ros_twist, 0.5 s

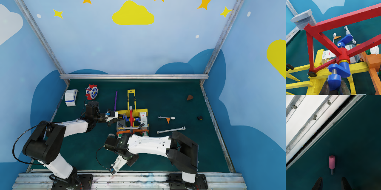R 103 11 51, 0 1 -100, 71 70 1, 26. L 322 59 126, 16 -95 -26, -94 -7 -33, 15. Camera -99 -61 871, 63 -1 -78, -1 -100 0

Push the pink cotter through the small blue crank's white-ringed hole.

right_twist: {linear: {x: 0.001, y: 0.004, z: -0.040}, angular: {x: 0.02, y: -0.01, z: 0.00}}
right_gripper: {position: 0.026}
left_twist: {linear: {x: 0.000, y: 0.000, z: 0.000}, angular: {x: 0.00, y: 0.00, z: 0.00}}
left_gripper: {position: 0.000}
